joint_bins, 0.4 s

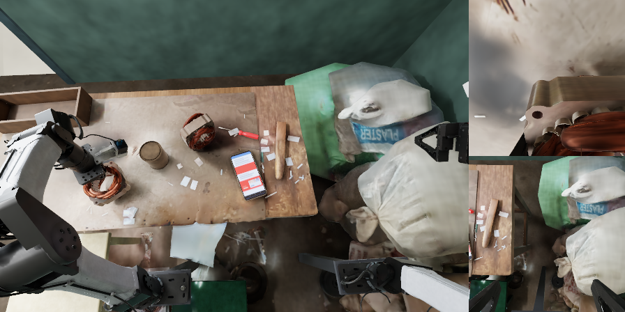R joints -12 77 98 -83 -7 -11, 280 -347 321, 48 2 -88, 2 -100 -2, 95. L joints 25 112 81 -57 -5 83, 328 480 65, 0 10 -99, -85 -52 -6, 30. Camera 113 78 727, 35 -2 -94, -5 -100 0

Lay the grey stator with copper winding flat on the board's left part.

128 128 128 128 128 128 255 128 129 128 128 127 128 0
